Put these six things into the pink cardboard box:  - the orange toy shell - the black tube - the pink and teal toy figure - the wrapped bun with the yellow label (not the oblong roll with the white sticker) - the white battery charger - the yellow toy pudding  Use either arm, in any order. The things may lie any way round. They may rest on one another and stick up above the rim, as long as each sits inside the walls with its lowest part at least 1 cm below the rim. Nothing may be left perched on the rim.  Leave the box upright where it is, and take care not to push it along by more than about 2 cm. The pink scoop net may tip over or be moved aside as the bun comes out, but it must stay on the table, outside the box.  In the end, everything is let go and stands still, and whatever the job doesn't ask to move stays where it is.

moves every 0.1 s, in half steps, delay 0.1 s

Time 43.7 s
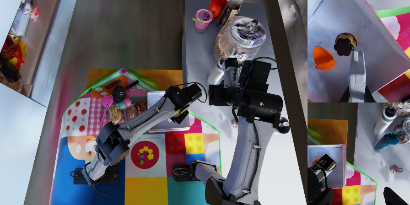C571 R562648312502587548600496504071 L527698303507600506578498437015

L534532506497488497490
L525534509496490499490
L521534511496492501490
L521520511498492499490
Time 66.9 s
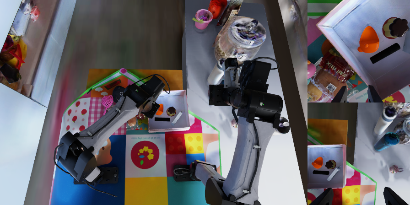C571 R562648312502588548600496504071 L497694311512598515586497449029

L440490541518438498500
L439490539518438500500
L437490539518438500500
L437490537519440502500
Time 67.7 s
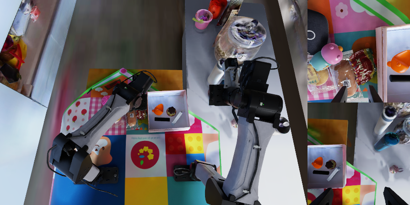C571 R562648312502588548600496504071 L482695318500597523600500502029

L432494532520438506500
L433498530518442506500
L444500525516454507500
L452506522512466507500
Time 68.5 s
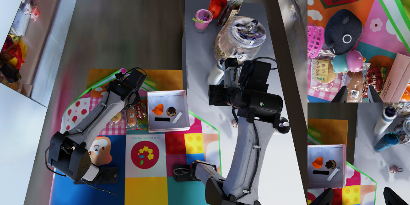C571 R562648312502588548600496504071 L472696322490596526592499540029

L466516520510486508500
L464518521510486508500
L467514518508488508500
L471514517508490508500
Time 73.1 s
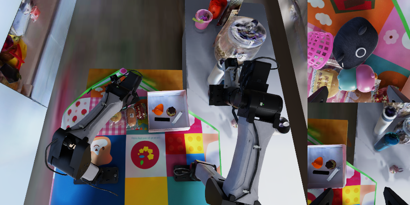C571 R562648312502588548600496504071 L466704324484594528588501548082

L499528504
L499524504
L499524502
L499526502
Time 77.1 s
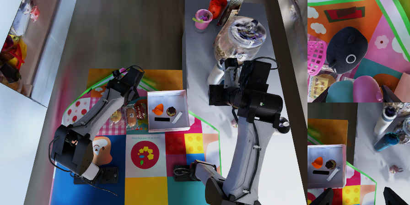C571 R562648312502588548600496504071 L470698329486594531591500542064

L602456480494532499490
L592490482490528502490
L560502484490518502490
L565494487494518499490
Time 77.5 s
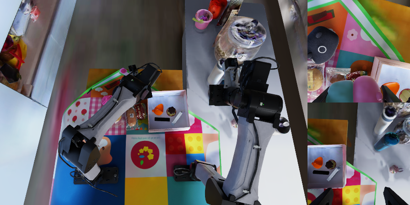C571 R562648312502588548600496504071 L485691329490594534596500527064

L576484492497520497490
L596482498499524496490
L576488492497520497490
L573492489495520497490
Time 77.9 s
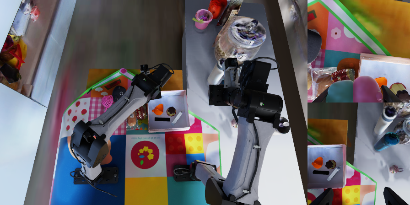C571 R562648312502588548600496504071 L496691330493594534598501518064

L576490490495520497490
L593488495497524497490
L575492487495520497490
L572504483495520497490
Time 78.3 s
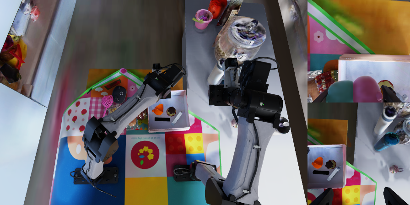C571 R562648312502588548600496504071 L508691331496593535600501509064

L571516486493522497490
L584522491495524497490
L578544490495522497490
L564560485495518495490
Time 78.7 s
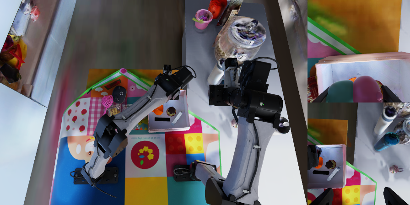C571 R562648312502588548600496504071 L517696331497594535600503500064

L550564486496514493490
L539550493498510492490
L534548496500508492490
L534542496500506490490
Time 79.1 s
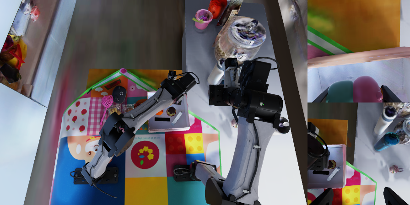C571 R562648312502588548600496504071 L520705330497594533600505495064

L531542493500506490490
L531536493500504490490
L531532493500504490490
L529526493500504490490
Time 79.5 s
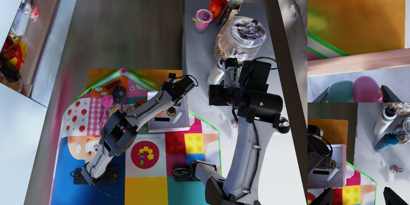C571 R562648312502588548600496504071 L521711330498594533600504494064

L529524491498504492490
L526524490498504492490
L526524490498504492490
L524524488498504492490
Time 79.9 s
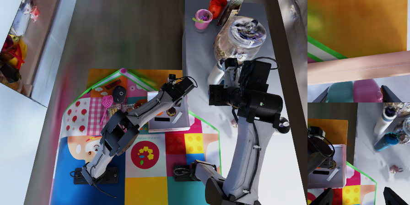C571 R562648312502588548600496504071 L521714331498594534600504494064

L526516488498504492490
L526512488498504492490
L526508488496504493490
L524506488496504493490
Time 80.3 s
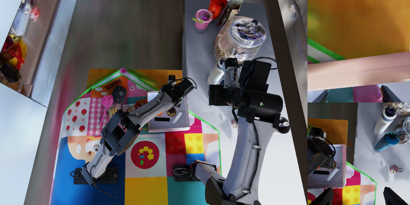C571 R562648312502588548600496504071 L521716331499594534600503494064

L524506488497504495490
L524504488497504495490
L524504488496504493490
L524504488496504493490
L524504488497504495490
L524504488496504493490
L524504488496504493490
L524504488496504493490
L524504488496504493490
L524502488496504493490
L522502489497504495490
L520502489499504494490
L520502489499504494490
L520502489499504494490
L520502489499504494490
L520504489499504494490
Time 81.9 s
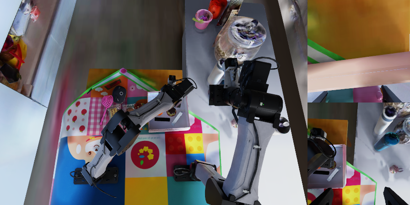C571 R562648312502588548600496504071 L522717331500594534600503494064

L515504492
L505502497
hold
hold
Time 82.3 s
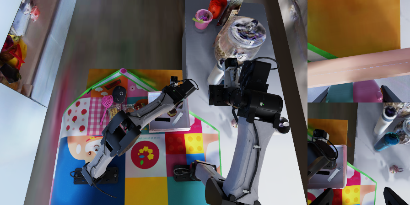C571 R562648312502588548600496504071 L524717330502594533600501492064

hold
L498504499498500500514
L498502499498500500512
L498502499498500500510
L496502501
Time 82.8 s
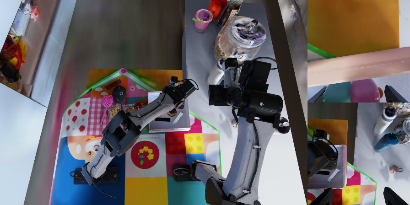C571 R562648312502588548600496504071 L525717329503594533600500492075

L494502501
L494502501
L494472501
L494440501
L490396502
L486360501
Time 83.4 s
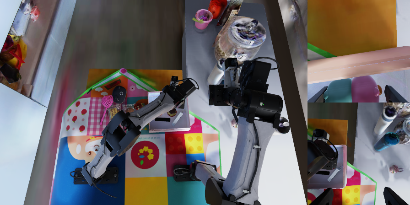C571 R562648312502588548600496504071 L526714329504595532600499491075

L445366486501494504500
L401384470497492507500
L373420458496490509500
L369436467499488506500
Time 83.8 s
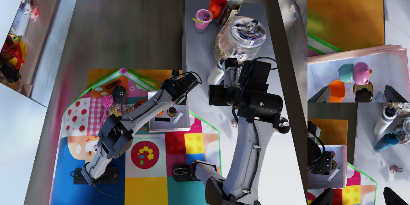C571 R562648312502588548600496504071 L522699328504594533600498492075

L377454475501490504500
L417464487502494501500
L426468491506494499500
L426466491509494496500
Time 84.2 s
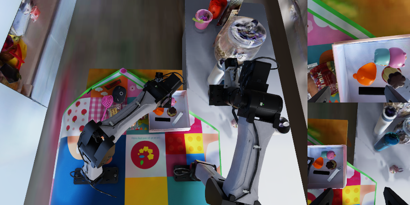C571 R562648312502588548600496504071 L506697322499596529600502497075

L408466485509492496500
L429458496511494493500
L432458499513494493500
L429466496511494495500
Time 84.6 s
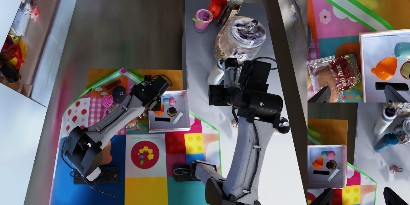C571 R562648312502588548600496504071 L494697319498596529600502500075

L410474486507492496500
L431470494509494496500
L431468494511494495500
L428470490511496495500
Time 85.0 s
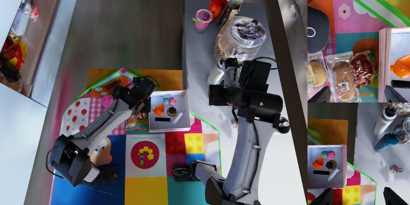C571 R562648312502588548600496504071 L483697316497596529600502504075

L410476484508494498500
L430472492510494498500
L434476491510496498500
L429484488510496498500
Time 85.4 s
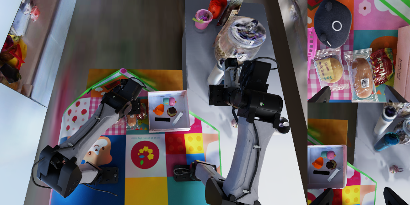C571 R562648312502588548600496504071 L472697314497596529600501507075

L416488483508494498500
L430482490508496498500
L454492496510498498500
L471504499510500498500
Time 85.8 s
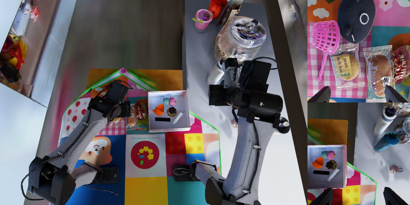C571 R562648312502588548600496504071 L461698311496596529599501510075

L475514498508500498500
L476506502510498498500
L479496507512498497500
L481490508512498499500
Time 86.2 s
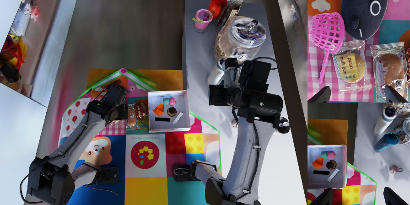C571 R562648312502588548600496504071 L458704309496596527600501510075

L483490508512498499500
L481492507512498499500
L479492505510496498500
L481490507510496498500
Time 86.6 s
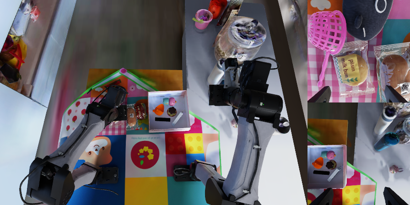C571 R562648312502588548600496504071 L457706309496596528600501510075

L486484509512498497500
L489482507510498500500
L489478507510498500500
L489476507510498500500
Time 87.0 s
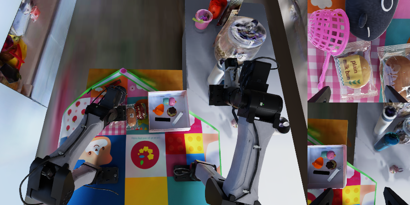C571 R562648312502588548600496504071 L456707309496596528600501510075

L489476507510498500500
L489476507510498500500
L489478505510496500500
L489478505508496500500
L489482505508496500500
L489488505
